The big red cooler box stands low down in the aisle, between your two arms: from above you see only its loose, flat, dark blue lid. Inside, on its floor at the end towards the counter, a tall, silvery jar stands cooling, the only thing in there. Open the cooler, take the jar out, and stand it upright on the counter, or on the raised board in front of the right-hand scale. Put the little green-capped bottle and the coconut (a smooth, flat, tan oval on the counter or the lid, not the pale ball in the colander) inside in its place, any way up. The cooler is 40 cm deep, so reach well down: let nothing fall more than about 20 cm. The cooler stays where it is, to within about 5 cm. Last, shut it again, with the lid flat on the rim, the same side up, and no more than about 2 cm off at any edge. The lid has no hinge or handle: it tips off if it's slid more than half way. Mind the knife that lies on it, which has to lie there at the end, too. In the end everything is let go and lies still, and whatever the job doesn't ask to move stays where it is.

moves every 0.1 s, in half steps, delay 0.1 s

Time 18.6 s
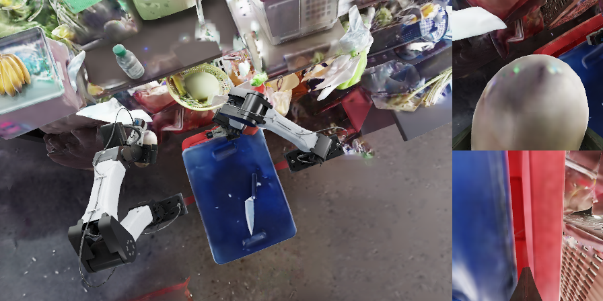C582 R489811311475597502468490594000 L418735282504597524599500485089

R551526385467496487500
R557528384467496487500
R561526382468496484500
R564526383468496484500
R565524385468496484500
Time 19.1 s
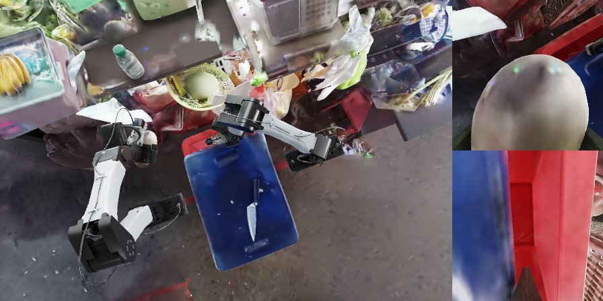C582 R489813301475597496467495594000 L418735282504597524599500485089

R566524388470498483500
R566522393472498483500
R567520395472498483500
R568520397472498483500
R568518401474498483500
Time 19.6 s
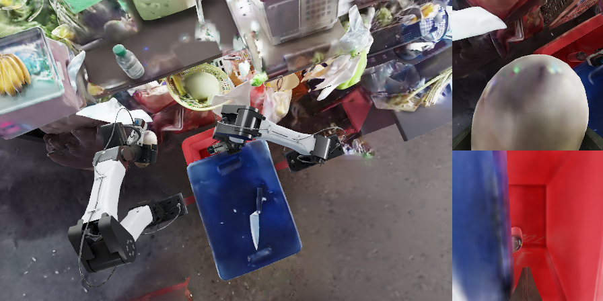C582 R491814291476597491466500594000 L418735282504597524599500485089

R566516402476498483500
R565512405479500484500
R562510408480500485500
R562510413481500484500
R561510415481500484500
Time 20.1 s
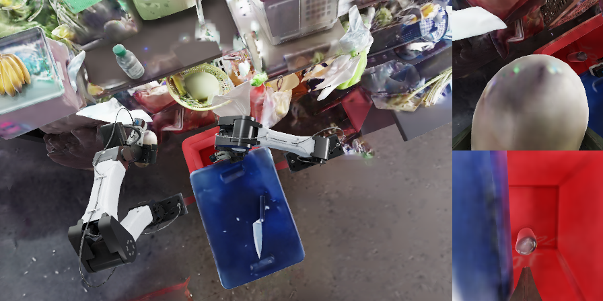C582 R494815282477597488466503594000 L418735282504597524599500485089

R560508421484500485500
R555506438485500487500
R548506457487500486500
R534506493492500488500
R521506516497500488500
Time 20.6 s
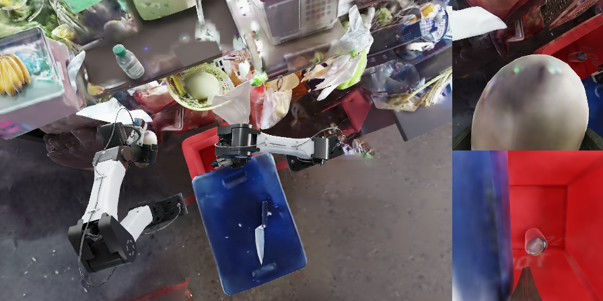C582 R496816276478597487466505594000 L417735282504597524599500485089

R523506516497498490500
R507504528502498495500
R493500532505496497500
R489500536506496499500
R492498535508496498500
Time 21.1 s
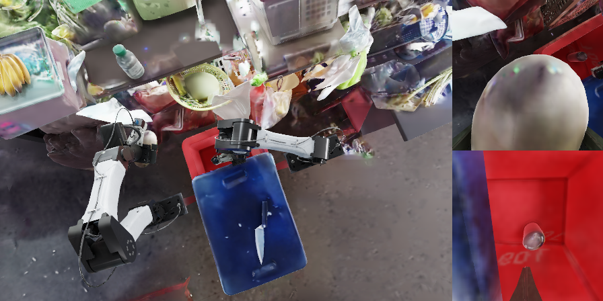C582 R497817280482597487467507594000 L417735282504597524599500485089

R498498523507496497500
R501498520507498497500
R499498521506498499500
R498498523506500499500
R498498523505500497500
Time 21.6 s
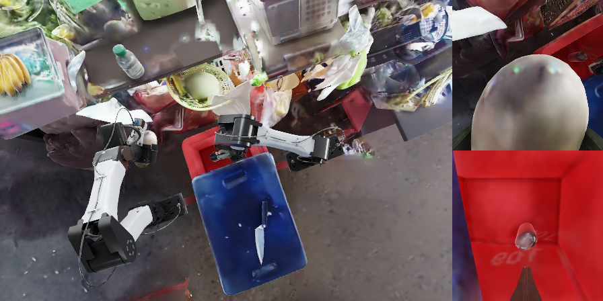C582 R495817285481598489466504594000 L417735282504597524599500485089

R497498521507498497500
R499498521507498497500
R499498516506498499500
R503498510
R505498506
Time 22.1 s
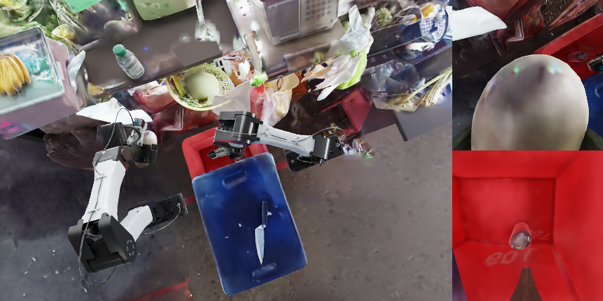C582 R494817288481598491465502594000 L417735282504597524599500485089

R504498505
R504498505
R504498505
R504498505
R504498503
R503498501
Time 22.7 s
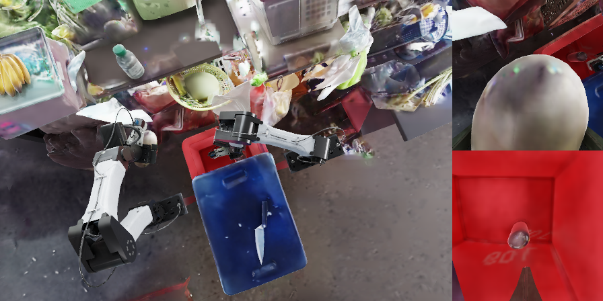C582 R494817288482598492465501594000 L417735282504597524599500485089

R503498501
R504498498
R504498498
hold
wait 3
R497496499
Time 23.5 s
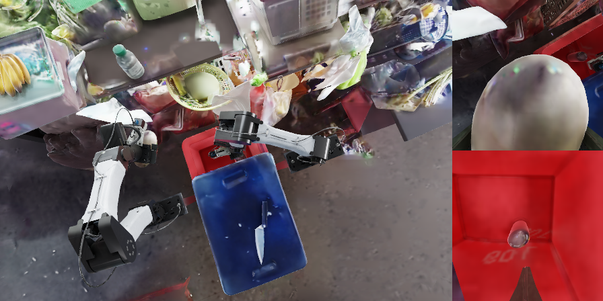C582 R495817288482598492465501594000 L417735282504597524599500485089

R497496499
R496496500
R494496501
R494496501
R494496501
R494496501
R494496501
R494496501
R494498501
R496498500
hold
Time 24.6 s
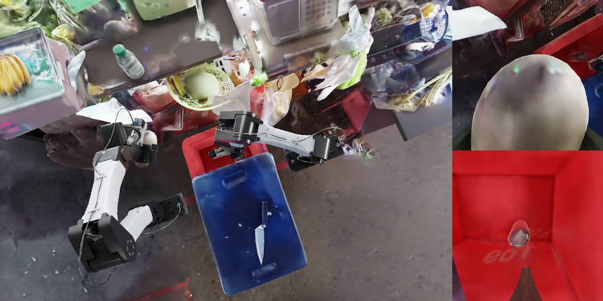C582 R495817288482598492465501594000 L418735282504597524599500485089

hold
R501520511499504498540
R502542523501508497540
R507568532501510497540
R528594531499510494540
R547606515497508493540
R545606505496504495525
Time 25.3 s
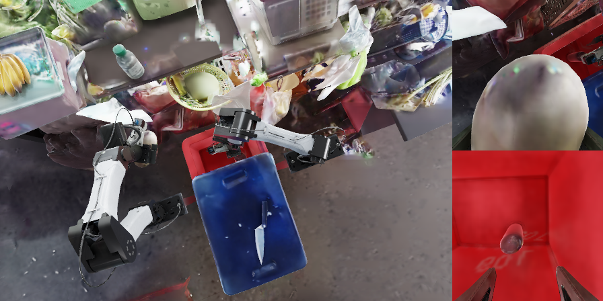C582 R494826294481598494471501596083 L418735282504597524599500485089

R539604494495498498510
R539602488493494499500
R545600478490486498500
R548600470490482498500
R549596463488474499500
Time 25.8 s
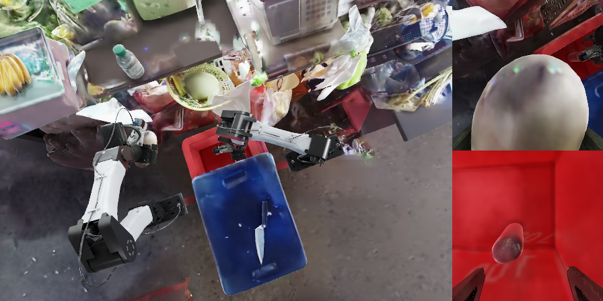C582 R498844294481598491468503595092 L418735282504597524599500485089

R551592458488468499500
R544566466489474501500
R540562468491474500500
R536562469493476499500
R535562472493476499500
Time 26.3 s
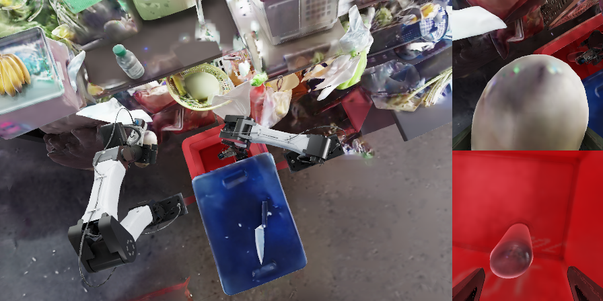C582 R500856290480597485454504589092 L418735282504597524599500485089

R542558471494478496500
R540554472494480496500
R536548474496482495500
R535538476496486495500
R536536478496488495500
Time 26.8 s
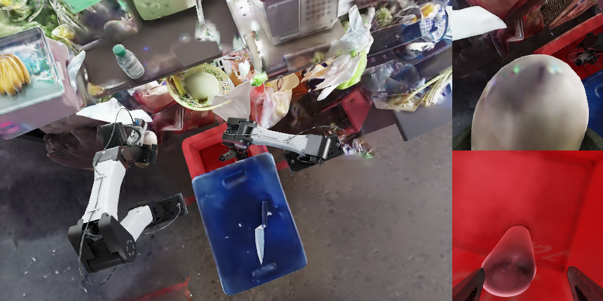C582 R501862289482597483446505584092 L418735282504597524599500485089

R535536476494488496500
R537540476494488496500
R539540475496488495500
R541536474496490495500
R540530477496492495500
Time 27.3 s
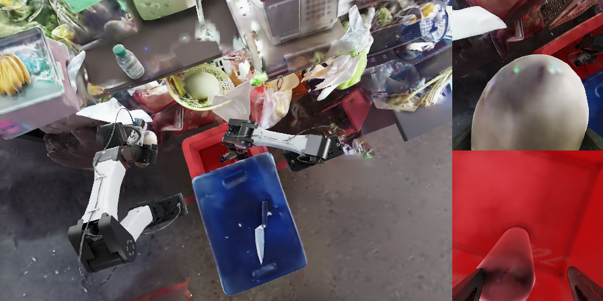C582 R500865289482597482443504582092 L418735282504597524599500485089

R540526477496492495500
R538524477496494495500
R538522477495494494500
R538522477495494494500
R538522477495494494500
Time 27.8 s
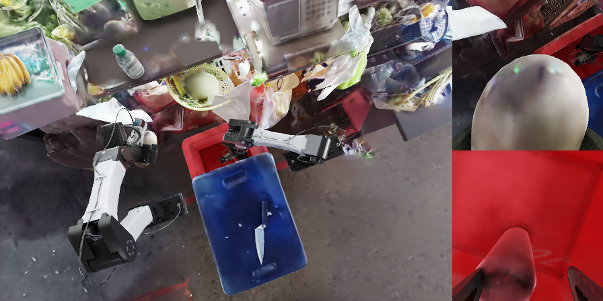C582 R501866288482597481442505581092 L418735282504597524599500485089

R534520479496496495500
R524512486
R508504494
R494498501
R492498502
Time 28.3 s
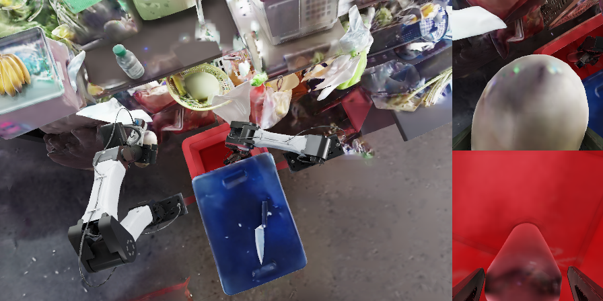C582 R506869286485597479440508580092 L418735282504597524599500485089

R492498502
R494498501
R495498503
R496498502
R496498502
R496498502
R496498502
R496498502
R496498502
R496498502
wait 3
R498498501500500500460
R498498501500500500460
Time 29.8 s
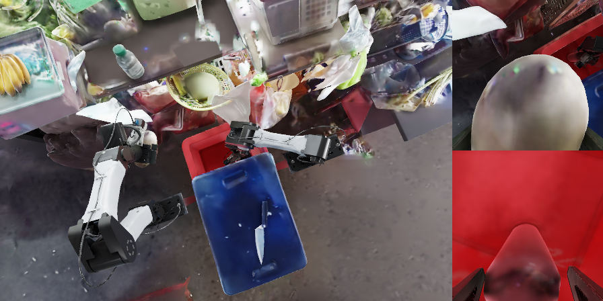C582 R506869285485596479440508580077 L418735282504597524599500485089

R499498503502500499460
R498498501502500499460
R499498503502500499460
R497490504502502499490
R496480506502504499490
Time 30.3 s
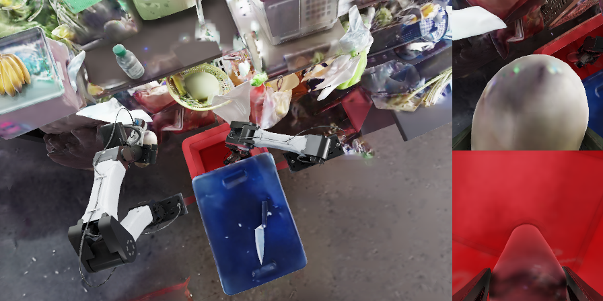C582 R506869285485597479440508580077 L418735282504597524599500485089

R489454514502514499490
R475428523503522501490
R457414536505534502490
R449414547508542503490
R459436544507538501490
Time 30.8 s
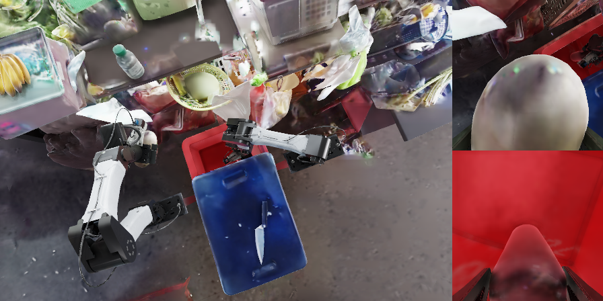C582 R505856287484597482449507586077 L418735282504597524599500485089

R472436542506538499490
R481432538505536497490
R479422539506538499490
R474414534507530501490
R470408530505522502490
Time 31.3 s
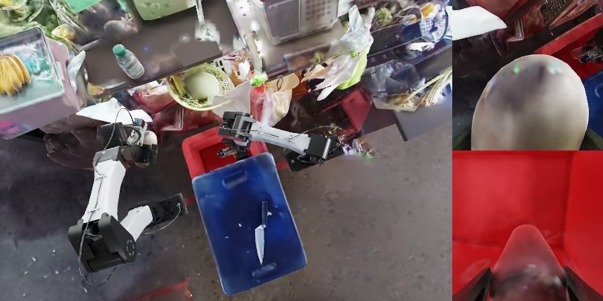C582 R502844292484598488465506593077 L418735282504597524599500485089

R470406525505516502490
R476430520504512503490
R485430516504510500490
R494426512504508498490
R493412512504508498490
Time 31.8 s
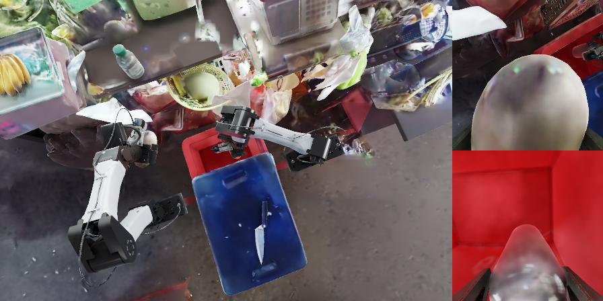C582 R499827294483598491471504596077 L418735282504597524599500485089

R483428515504506500490
R480426514504508503490
R487422511504508503490
R495410507503510501490
R490430507503508501490
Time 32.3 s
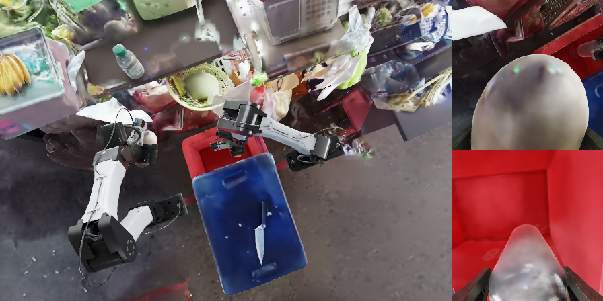C582 R498811295482598492474503597077 L418735282504597524599500485089

R487428506504510503490
R492422502502510504490
R498410496501510502490
R491428500502510504490
R487428502503510505490
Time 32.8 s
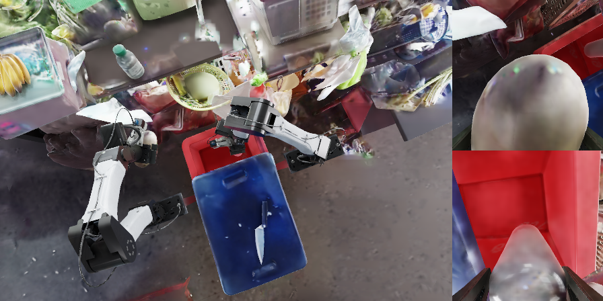C582 R496796295480598494478502598077 L418735282504597524599500485089

R493424499502510504490
R501412497501512502490
R491428500503510505490
R490428503503512505490
R498424501502512504490
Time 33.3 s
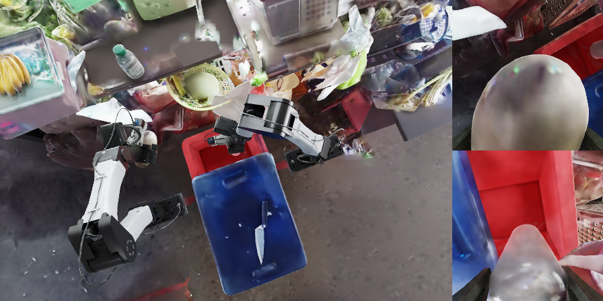C582 R495781295478597495483502599077 L418735282504597524599500485089

R504414498501512502490
R494428501503510505490
R493428503503512507490 L504502500500502500490
R504426505502514504490 L511506499498504501490
R509416505502516504490 L513508500498506501490
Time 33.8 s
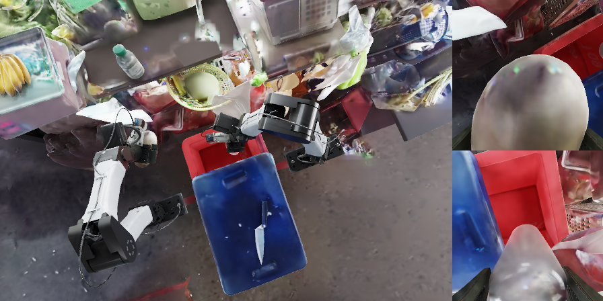C582 R497766294477597495489502599077 L418735282504597524599500484089

R499430507503514507490 L513510500
R501430511503514507490 L523516498498508501490
R511428510502516504490 L535524499498512501490
R512416512502518504490 L543528497496516502490
R500430513503516507490 L533524495496512502490
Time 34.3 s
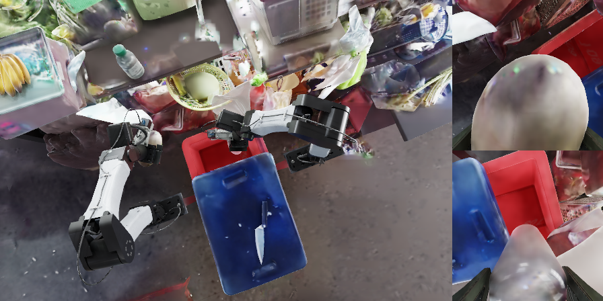C582 R499751294475597497496502600077 L423739283505597523597500476089

R497426517504516509490 L533522495496510502490
R496418520504518509490 L535524499497512504490
R492402521505518511490 L543528497496514502490
R477412526507516514490 L531524496496510502490
R478410528507518514490 L531524494496510502490
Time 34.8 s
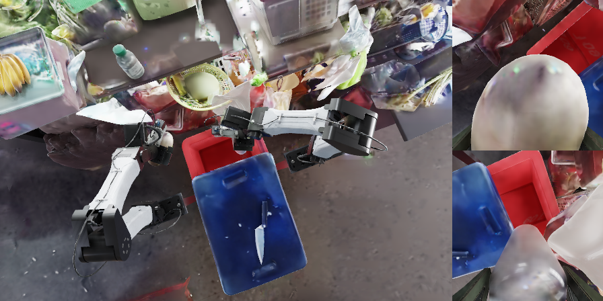C582 R503737293474597498502502600077 L431743283507597521594501465089

R488408526505520511490 L534526497497512504490
R492396526506522513490 L542528495497516504490
R483408528507518514490 L531524492495510503490
R484408527507518514490 L530524492495510504490
R491406527506520513490 L534526497497512504490
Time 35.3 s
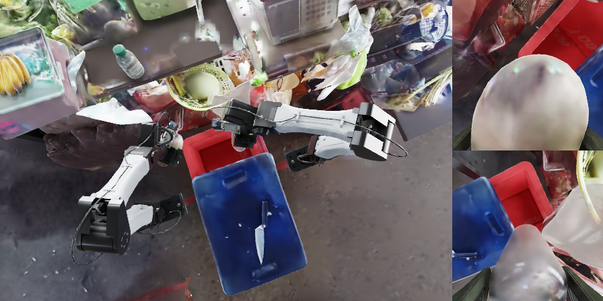C582 R504723295472596501510502600077 L439747283508598519590501456089

R495394527506522513490 L541528498497514504490
R488406526507518514490 L530524492495510504490
R488406526507518514490 L528524493495510504490
R496404524506520513490 L532524498497512504490
R500394527506522513490 L539528499497514504490
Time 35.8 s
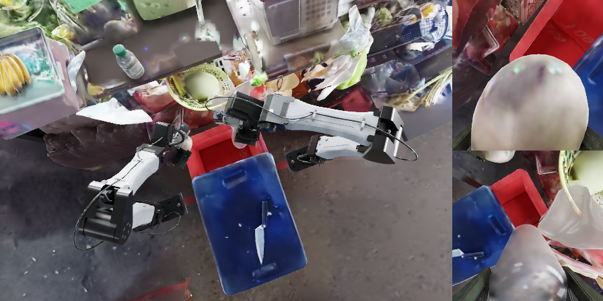C582 R506710296471596503517502599077 L446752283509598517585501447089

R492406526507518514490 L531520501499510503490
R497408530507520514490 L531520505502510504490
R508408531506522513490 L534522510502512504490
R512396534506526513490 L539528508500516504490
R504410531507522514490 L529520510499512503490
